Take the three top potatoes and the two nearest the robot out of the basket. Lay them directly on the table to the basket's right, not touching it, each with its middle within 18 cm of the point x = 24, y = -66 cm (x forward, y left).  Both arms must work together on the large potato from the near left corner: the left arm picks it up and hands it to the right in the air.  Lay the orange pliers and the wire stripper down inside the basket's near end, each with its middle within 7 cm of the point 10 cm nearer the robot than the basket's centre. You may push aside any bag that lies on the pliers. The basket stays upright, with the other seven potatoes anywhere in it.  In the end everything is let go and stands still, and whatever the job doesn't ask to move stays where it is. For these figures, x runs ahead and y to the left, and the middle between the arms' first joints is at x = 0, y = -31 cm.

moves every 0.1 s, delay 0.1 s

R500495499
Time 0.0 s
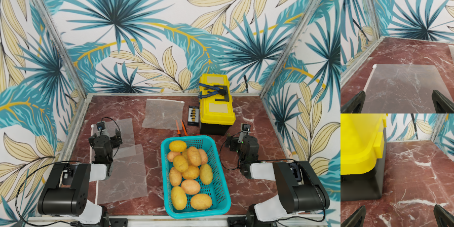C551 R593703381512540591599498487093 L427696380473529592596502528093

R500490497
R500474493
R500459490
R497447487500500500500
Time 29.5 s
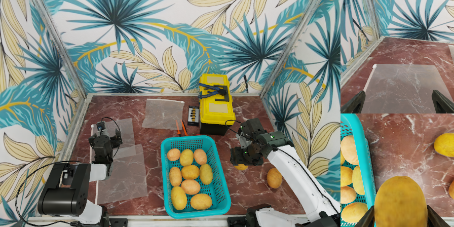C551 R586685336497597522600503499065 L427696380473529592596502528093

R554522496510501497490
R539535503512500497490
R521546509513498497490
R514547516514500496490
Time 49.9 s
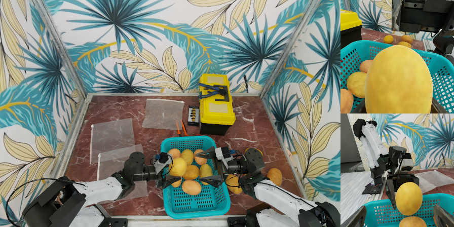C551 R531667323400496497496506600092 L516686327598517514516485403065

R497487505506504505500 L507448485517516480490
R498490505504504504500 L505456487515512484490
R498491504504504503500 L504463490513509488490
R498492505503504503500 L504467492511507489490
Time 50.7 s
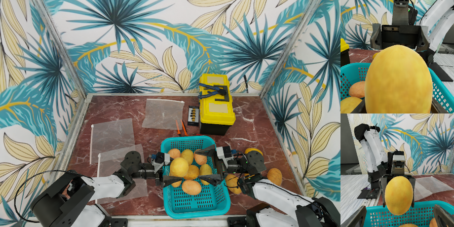C551 R530665324400492500499502600092 L517677324600501502502493400065

L502485501505500496490
L501492501503499498490
L500498501
hold
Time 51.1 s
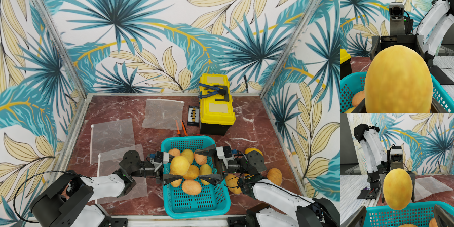C551 R530665324400492500500502600092 L518673324600497501501498400065

hold
hold
hold
hold
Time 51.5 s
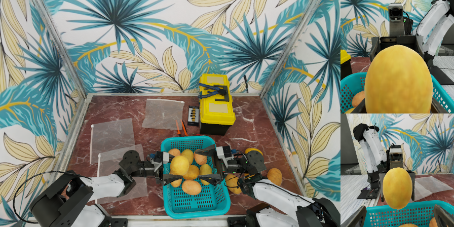C551 R530665325400492500500502600092 L518673324600497501501498400065

hold
hold
hold
hold
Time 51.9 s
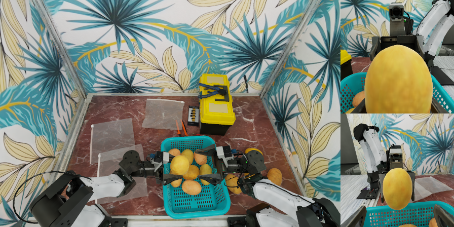C551 R530664325400492500500502600092 L518673324600497502502498400065

hold
hold
hold
hold
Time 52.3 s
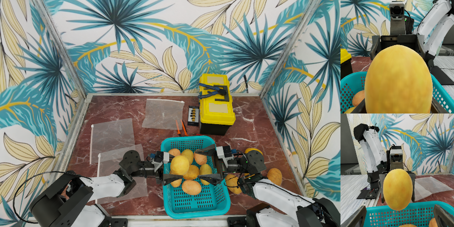C551 R530664325400492500499502600092 L518673324600498502502498400065

hold
R495500500
R489499500
R479499500
R471500503
R468502506498504500500
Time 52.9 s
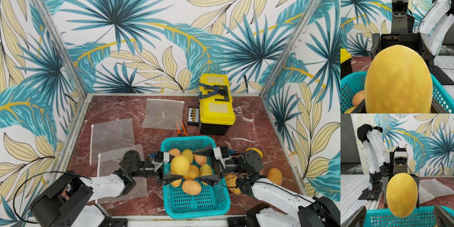C551 R525663322400492495495500600092 L518673324600498502502498400065

R469503508498505500500
R476503509499506500500
R481502509499506500500
R486501508499506500500
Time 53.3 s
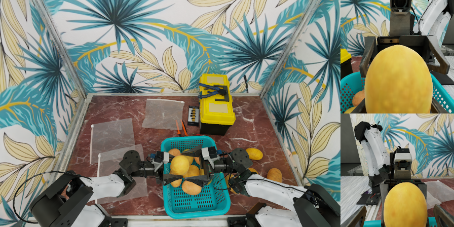C551 R516663322400492496496501600092 L518673324600498502502498400065

R488501507499505500500
R490502506499504499500
R492503506499503499500
R494503504
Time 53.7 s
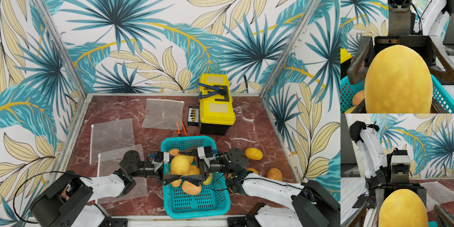C551 R514663323400492498498501600092 L518673324600498502502498400065

R496504504
R497504503
R498504503
R498503502
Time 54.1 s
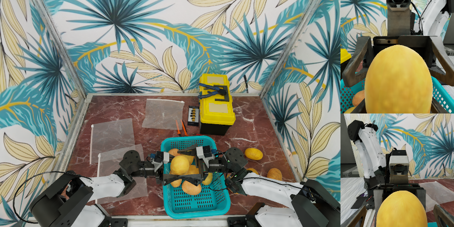C551 R513663323400492498498501600092 L518673324600498502502498400065

R498503502
R498503502499501500485
R499502501500501500485
R500500500500501500492
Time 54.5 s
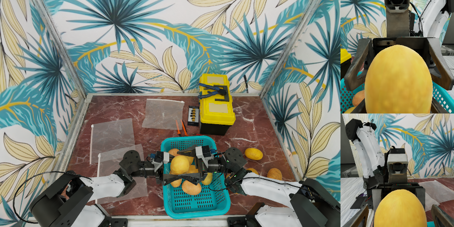C551 R512664324400493500499503600078 L518673324600498502502498400065

R500498499
R501498499
R501498499
R501498499501500501460
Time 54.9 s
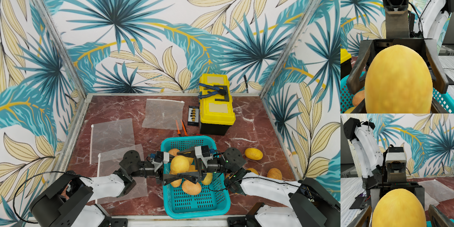C551 R512664324400493500500502600078 L518673324600498502502498400065

R501499499501499501460
R501500500500500500460
R501500500500500500460
R501500500500500500460
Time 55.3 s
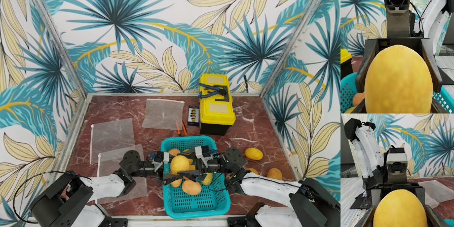C551 R512664324400493500500502600065 L518673324600498502502498400065

hold
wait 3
L500500500500500500522
L500500500500500500522
L500500500500500500520
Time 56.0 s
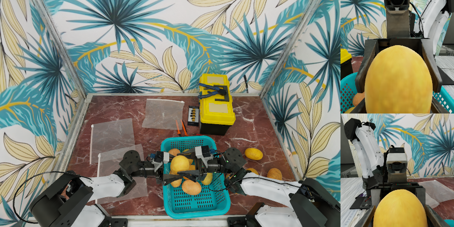C551 R512664324400494500500503600065 L518672324600496502502500400085

R500498499 L500504500
R500496499 L501507501497501502500
R500496499 L501507501497501502500
R503497499502501500490 L498507501497499503500
R506497500 L494507501497498504500
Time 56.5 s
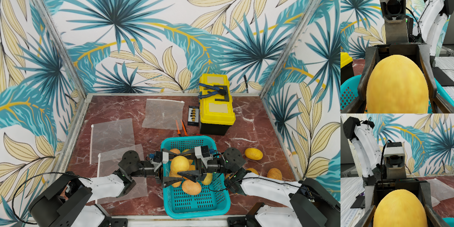C551 R512665324400494500500503600065 L518672324600496502502500400085

R514499501501504496490 L487507503497495507500
R520503502500506492490 L480506505498492509500
R527508504499509487490 L474511512497487514500
R530513506497510484490 L471520519494484518500
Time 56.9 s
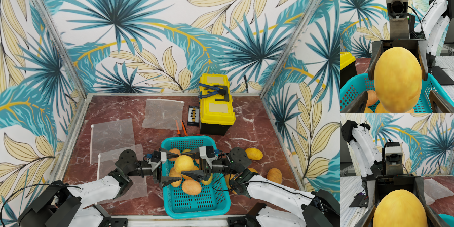C551 R518661324400496506506499600065 L513668324600499507507503400085

R533520510494511480490 L472528536490478525460
R534522512492511479490 L473531551488474529460
R537519513492512478490 L476534567485470532465
R539518512492511477490 L476539575482468534485
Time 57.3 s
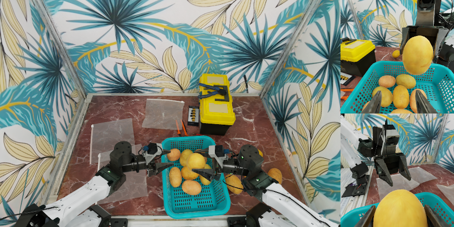C551 R529664328403511519519499598065 L507669336595516526526502404043

R545520514490512475490 L476544580478467534492
R550521515488513474490 L473543580477466534500
R559526518484516471490 L470539578476465532500
R566529519480519468490 L468535577476465530500
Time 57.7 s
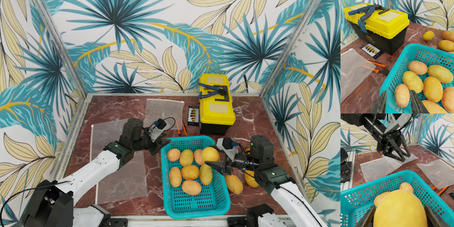C551 R546667337416537539541497591065 L503676366570551549558499418032

R565536519475521463490 L467534571474466527500
R562542517469523461490 L466534564473466524500
R552548514464523460490 L468538555472469521500
R548548512462525460490 L470541547472471518500
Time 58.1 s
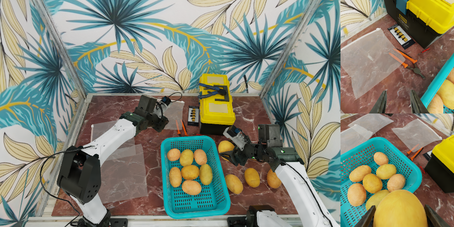C551 R565678348447574542563500578065 L499680392541573554579501439032

R542551512460526461490 L475556540473476516500
R540556511458528462490 L479569536474479514500
R535563506463526469490 L485582525477485512500
R530566500469522475490 L490587517480490510500
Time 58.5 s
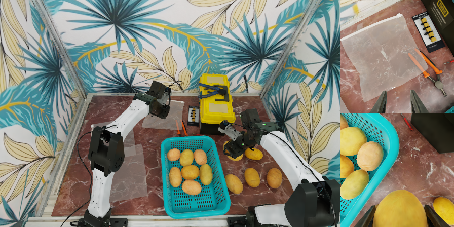C551 R574693355481596520577502564065 L498692408525585547589500453032

R521555492479515484490 L491576507484493507500
R512543491488509490490 L493561506489495505500
R506532490493504495490 L492543504493496503500
R504526489494502497490 L493532504496496502500
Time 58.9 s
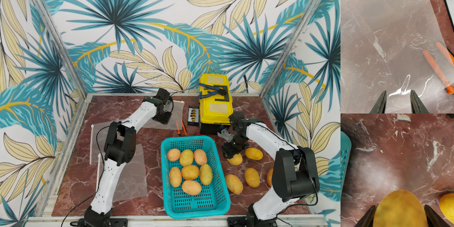C551 R580710357499600505586499551065 L498716411517592534590499457032

R502522489493501498490 L492525504498496502500
R502519489493501498490 L493524504498496502500
R502516487493501498490 L491525502497496502500
R502515486492501498490 L491527499496496502500
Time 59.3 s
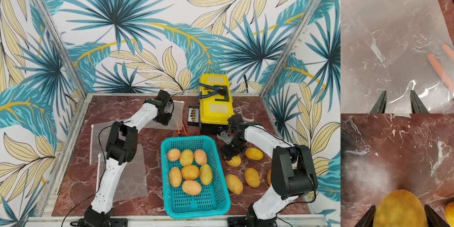C551 R580714358498600506586498550065 L498718413517592536590499457032

R502512484492500498490 L490526498496496502500
R502510484491500498490 L490527497495496502500
R502509483491500498490 L489529495494497503500
R502508483491500498490 L489530494494497503500
